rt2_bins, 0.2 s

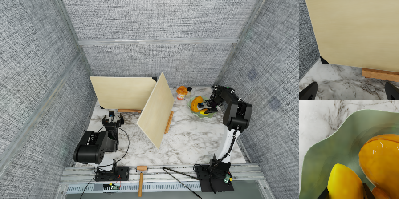R 409 -360 69, 3 34 -94, 99 13 8, 40. L 354 339 127, 97 22 -13, 20 -97 -12, 94. Camera -138 72 883, 64 0 -77, -2 -100 -1

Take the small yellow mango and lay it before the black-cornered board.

0 121 143 151 146 125 116 160 128 127 130 128 127 126 0
